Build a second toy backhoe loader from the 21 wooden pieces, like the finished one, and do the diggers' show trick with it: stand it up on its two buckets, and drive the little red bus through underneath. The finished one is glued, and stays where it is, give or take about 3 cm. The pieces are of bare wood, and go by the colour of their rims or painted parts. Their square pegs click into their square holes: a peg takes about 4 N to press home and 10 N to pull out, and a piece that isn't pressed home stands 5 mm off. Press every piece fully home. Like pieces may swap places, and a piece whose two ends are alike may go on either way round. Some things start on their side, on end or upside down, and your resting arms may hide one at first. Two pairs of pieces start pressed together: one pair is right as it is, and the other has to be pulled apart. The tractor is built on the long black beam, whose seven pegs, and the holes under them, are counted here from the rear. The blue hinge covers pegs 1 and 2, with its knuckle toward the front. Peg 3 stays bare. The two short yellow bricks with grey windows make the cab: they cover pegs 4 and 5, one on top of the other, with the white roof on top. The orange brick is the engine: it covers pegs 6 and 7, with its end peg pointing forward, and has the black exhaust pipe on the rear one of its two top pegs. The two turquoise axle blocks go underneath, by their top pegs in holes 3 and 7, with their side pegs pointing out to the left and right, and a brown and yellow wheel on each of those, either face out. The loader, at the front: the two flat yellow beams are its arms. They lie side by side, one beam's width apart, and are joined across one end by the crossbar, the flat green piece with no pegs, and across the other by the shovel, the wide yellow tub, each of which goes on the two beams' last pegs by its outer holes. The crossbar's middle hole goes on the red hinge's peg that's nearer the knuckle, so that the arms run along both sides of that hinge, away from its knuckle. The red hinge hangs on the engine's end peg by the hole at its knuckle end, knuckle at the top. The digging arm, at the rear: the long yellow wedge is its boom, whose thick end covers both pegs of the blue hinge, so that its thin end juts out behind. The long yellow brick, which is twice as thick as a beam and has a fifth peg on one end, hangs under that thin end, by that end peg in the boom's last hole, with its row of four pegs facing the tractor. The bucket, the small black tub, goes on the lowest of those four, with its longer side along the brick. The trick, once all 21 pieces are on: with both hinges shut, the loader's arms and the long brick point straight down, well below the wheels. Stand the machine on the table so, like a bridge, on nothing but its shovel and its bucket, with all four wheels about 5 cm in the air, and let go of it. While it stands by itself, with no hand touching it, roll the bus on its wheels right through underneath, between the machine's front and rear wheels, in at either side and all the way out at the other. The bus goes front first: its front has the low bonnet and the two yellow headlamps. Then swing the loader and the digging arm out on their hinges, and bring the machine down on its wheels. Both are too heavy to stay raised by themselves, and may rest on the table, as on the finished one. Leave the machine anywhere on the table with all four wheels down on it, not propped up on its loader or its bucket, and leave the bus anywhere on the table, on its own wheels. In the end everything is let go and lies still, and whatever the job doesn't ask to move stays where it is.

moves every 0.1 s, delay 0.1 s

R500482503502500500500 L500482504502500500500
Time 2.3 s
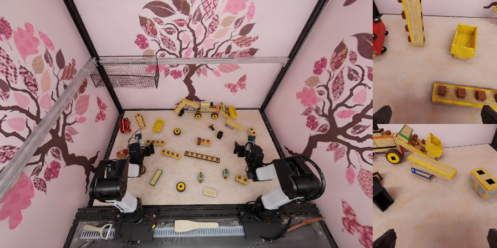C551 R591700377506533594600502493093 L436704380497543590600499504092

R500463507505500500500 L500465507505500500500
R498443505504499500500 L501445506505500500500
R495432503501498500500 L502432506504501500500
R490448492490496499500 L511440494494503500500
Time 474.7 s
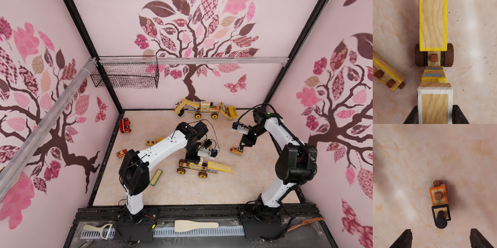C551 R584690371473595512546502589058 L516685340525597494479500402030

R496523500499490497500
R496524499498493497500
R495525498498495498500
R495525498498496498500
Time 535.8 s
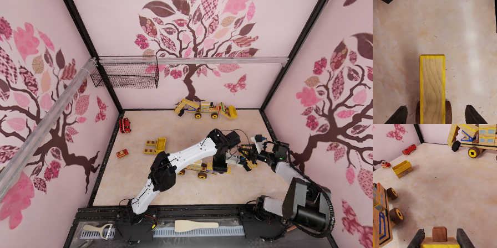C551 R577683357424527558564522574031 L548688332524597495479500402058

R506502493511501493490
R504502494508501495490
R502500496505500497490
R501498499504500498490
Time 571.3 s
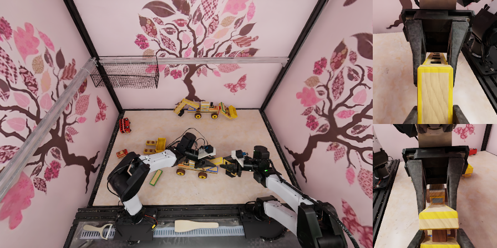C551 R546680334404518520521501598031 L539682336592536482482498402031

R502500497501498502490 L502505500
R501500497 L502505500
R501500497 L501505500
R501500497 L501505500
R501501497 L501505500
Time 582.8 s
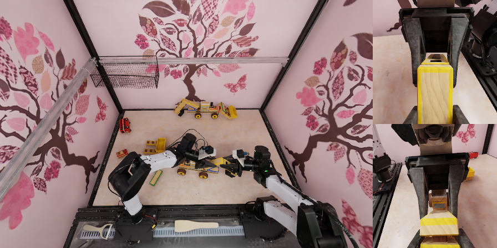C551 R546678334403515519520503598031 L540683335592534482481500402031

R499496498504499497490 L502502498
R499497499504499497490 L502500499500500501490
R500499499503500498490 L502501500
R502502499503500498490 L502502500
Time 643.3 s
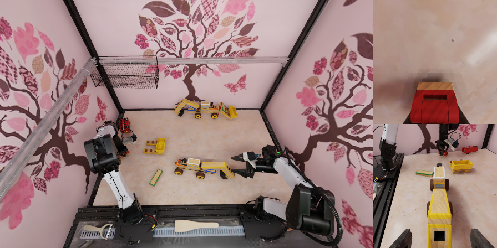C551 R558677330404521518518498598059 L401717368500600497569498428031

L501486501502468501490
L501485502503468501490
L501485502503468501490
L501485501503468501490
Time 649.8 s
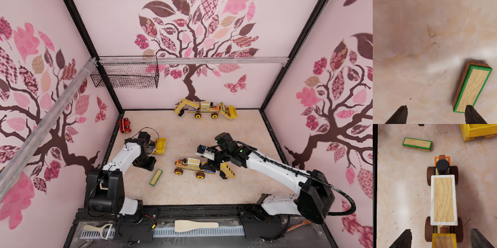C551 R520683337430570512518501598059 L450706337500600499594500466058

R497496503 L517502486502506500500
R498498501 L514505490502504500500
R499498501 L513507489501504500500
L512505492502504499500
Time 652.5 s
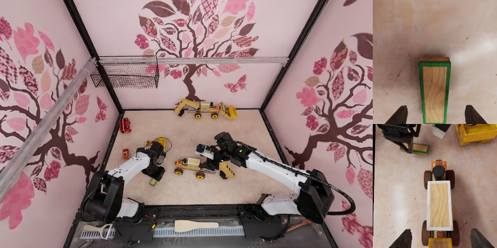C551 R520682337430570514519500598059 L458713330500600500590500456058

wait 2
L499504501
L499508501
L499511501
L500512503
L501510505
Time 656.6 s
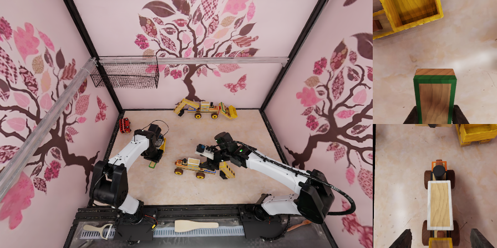C551 R520682337430570514519500598059 L457698351500600503595500467030

L486491539500492500490
L486493538501493500490
L483496539501492500490
L481498538501492500490
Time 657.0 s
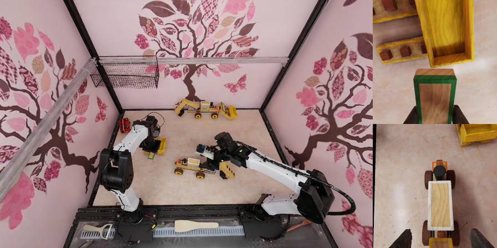C551 R520682337429570513519500598059 L452698363500600502597500476030

L480498538501492499490
L478501537501492499490
L477504535501493500490
L479505531501494500490
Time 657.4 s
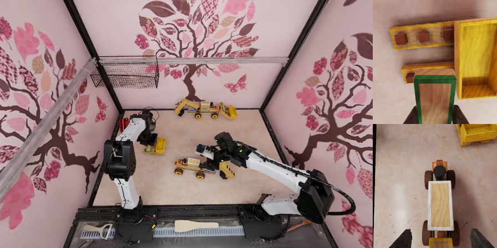C551 R520682337429570513519500598059 L446700374500600502599501484030

L483508525501495500490
L486509520501496499490
L488508517502497500490
L492508513502498500490
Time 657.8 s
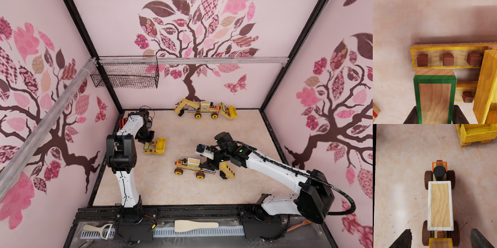C551 R519682337429570514519500598059 L441705380500600500599500490030

L496506509
L499505506
L499506503501500500490
L499508500
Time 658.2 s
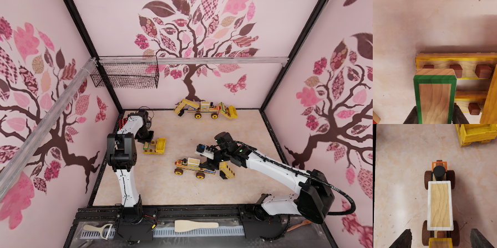C551 R520682337429570514519500598059 L439708382500600501600500491030

L499508499
L499507499499500499490
L498506499
L498503501
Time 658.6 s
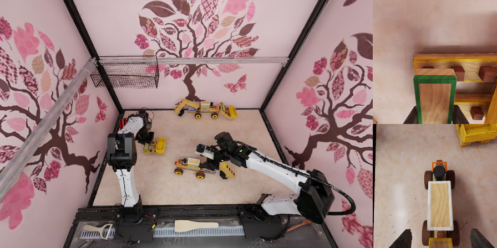C551 R520682337429570514519500598059 L439710382500600501600500491030

L497502501500499500490
L497501500
L497502500
L497502500
L496502500
L497502499
L497502499
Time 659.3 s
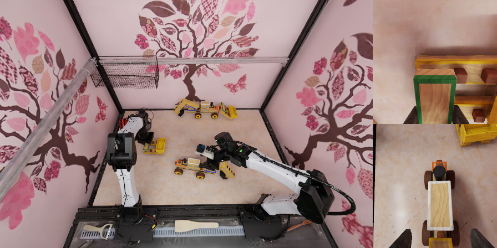C551 R520682337429570514519500598059 L439711382500600501600500491030

L498502499
L498501499
L498501499
hold
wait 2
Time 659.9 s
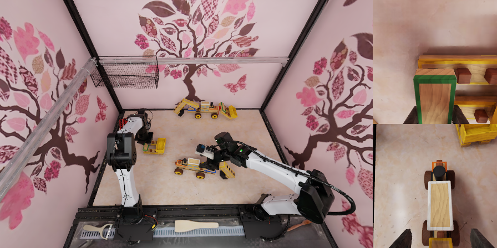C551 R520682337429570514519500598059 L438711382500600500600500492030

hold
hold
L500500500
L499500499
L498501499500499500490
L498502499
L498501500
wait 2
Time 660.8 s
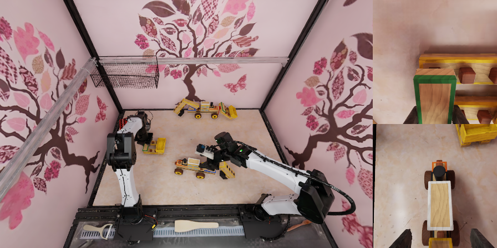C551 R520682337429570514519500598059 L437712381500600500600500492030

L500499501
hold
L500500501
hold
hold
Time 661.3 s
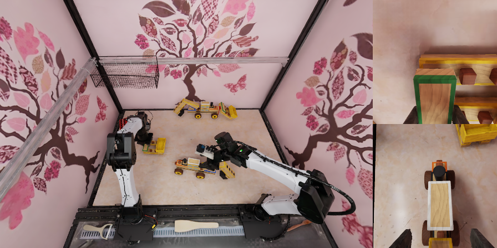C551 R520682337429570514519500598059 L437712381500600500600500492030

L500500500
L500501500
hold
hold
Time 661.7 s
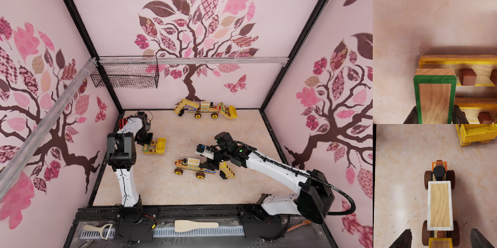C551 R520682337429570514519500598059 L437712381500600500600500492030

L500501500
hold
hold
L500501500
L500501500
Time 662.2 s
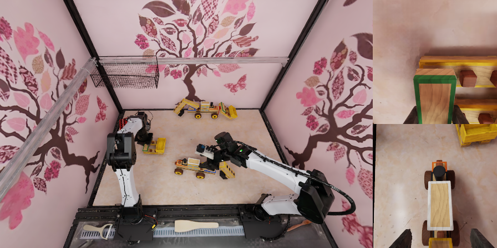C551 R520682337429570514519500598059 L437713381500600501600500492030

L500502499
L500502499
L500502499
L500502500
L500503500
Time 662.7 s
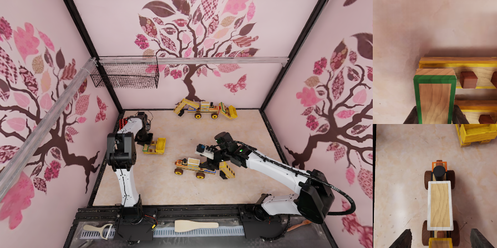C551 R520682337429570514519500598059 L437713381500600501600500492030

L501507501498500500490
L503511503497500500490
L502514501495500500490
L502513499494501500490
L502516495493501500490
L503518491493501500490
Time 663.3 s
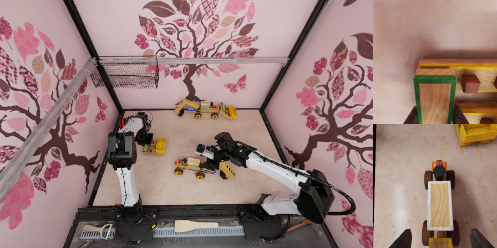C551 R520682337429570514519500598059 L437714381500600498600500493030

L502518491494501500490
L502517492494501500490
L502517492494501500490
L502517492494501500490
L502517492494501500490
L502517492494501500490
L502515492494501500490
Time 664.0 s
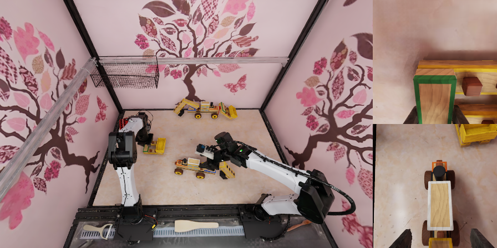C551 R520682337429570514519500598059 L437715381500600497600500493030

L501515492494501500490
L500512493497500500490
L499508494500500500490
L499509495501500499490
L500509495501500499490
L500508495502500500490
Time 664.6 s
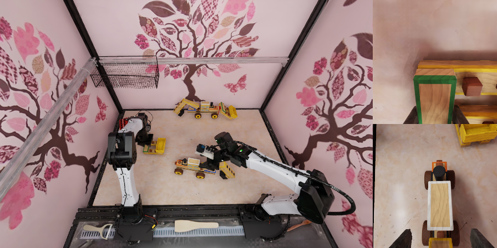C551 R520682337429570514519500598059 L437715381500600499600500493030

L500508495502501500490
L500512494
L500516493497501500490
L500516493496501500490
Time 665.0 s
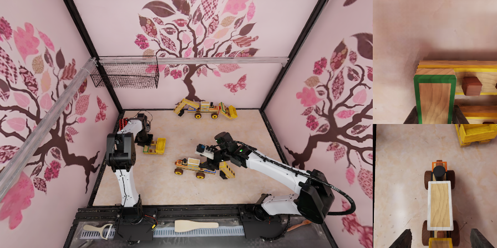C551 R520682337429570514519500598059 L437715381500600503600500493030

L500515493496501500490
L502507498497501500490
L503499503
L502496503497501500490
L502493502
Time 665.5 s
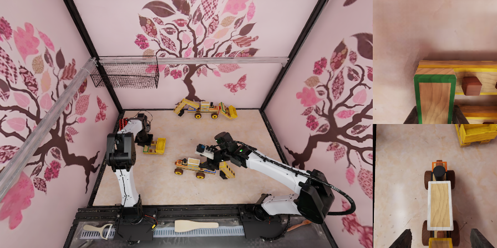C551 R520682337429570514519500598059 L437715381501600501600500493030

L501493501
L501493501
L501493502
L502493502
L502493501
L501493501
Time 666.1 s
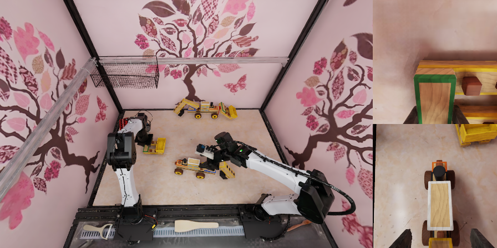C551 R520682337429570514519500598059 L437715381501600500600500493030

L501494501
L501494503
L501495505
L500496506
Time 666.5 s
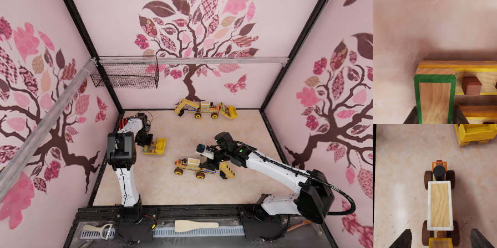C551 R520682337429570514519500598059 L437714380500600499600499493030

L500498504
L500499503
L500499503
L500499502
L500499502
L500499502
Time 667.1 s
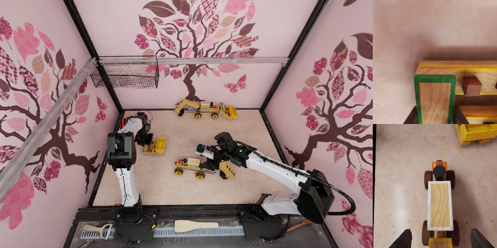C551 R520682337429570514519500598059 L437714381500600499600500493030

hold
hold
hold
hold
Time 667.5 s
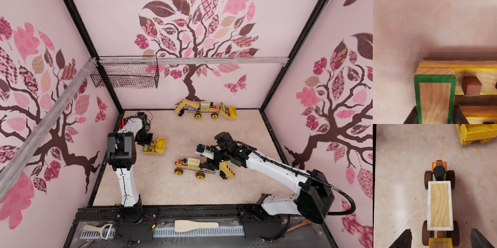C551 R520682337429570514519500598059 L437714381500600500600500493030

hold
L501485504503500500490
R499500499 L501470508505500500490
L501465510506500500490
L497456505505504500490
L492451496503508500490
L491455490501510500490
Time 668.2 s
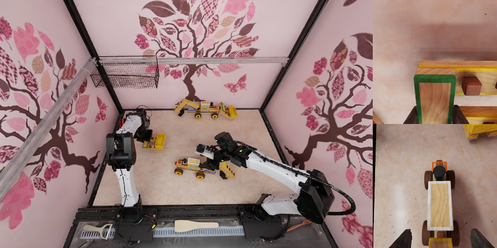C551 R520682337429570514519500598059 L437706385500600505600500491030

L487459486500515500490
L483464483500520501490
L481475479498524501490
L482484477497527500490
